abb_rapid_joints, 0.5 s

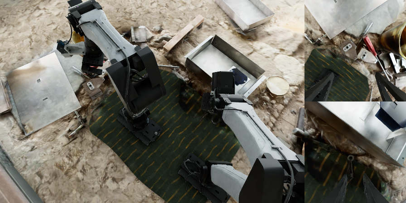R joints 37 76 39 -29 13 6, 251 -24 46, 45 7 -89, 44 -89 15, 37. L joints 75 74 68 -72 -12 -54, 27 417 153, -16 24 -96, 77 64 3, 95. Camera -118 0 688, 29 25 -92, 65 -76 0
T_ROB_R: MoveAbsJ [37.5,76.1,39.4,-28.7,12.9,6.4], vmax, fine, tool0;
T_ROB_R: g_MoveTo 37.0;
T_ROB_L: MoveAbsJ [75.1,74.2,67.5,-72.1,-12.3,-53.6], vmax, fine, tool0;
T_ROB_L: g_MoveTo 94.6;

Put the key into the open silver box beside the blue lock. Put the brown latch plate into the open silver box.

T_ROB_R: MoveAbsJ [37.5,75.9,39.4,-28.8,12.8,6.4], vmax, fine, tool0;
T_ROB_R: g_MoveTo 36.0;
T_ROB_L: MoveAbsJ [83.8,80.4,66.3,-69.2,-14.1,-64.7], vmax, fine, tool0;
